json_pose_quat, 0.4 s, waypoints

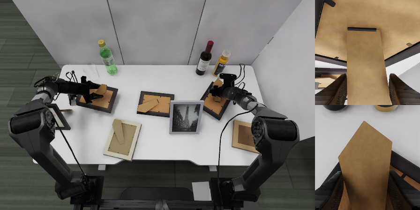R 485 -311 66, 60 8 -79, 1 -100 -10, 50. L 434 310 107, 33 -59 -74, 93 36 13, 46. Camera 3 -5 848, 44 2 -90, 3 -100 -1
{"right": {"position": [0.485, -0.311, 0.066], "rotation": [0.047, -0.947, 0.012, -0.318], "gripper": 0.050}, "left": {"position": [0.434, 0.310, 0.107], "rotation": [0.327, 0.546, 0.756, -0.152], "gripper": 0.046}}

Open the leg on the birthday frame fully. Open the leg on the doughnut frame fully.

{"right": {"position": [0.485, -0.326, 0.101], "rotation": [0.131, -0.933, 0.166, -0.291], "gripper": 0.008}, "left": {"position": [0.430, 0.304, 0.131], "rotation": [0.324, 0.651, 0.686, -0.028], "gripper": 0.001}}
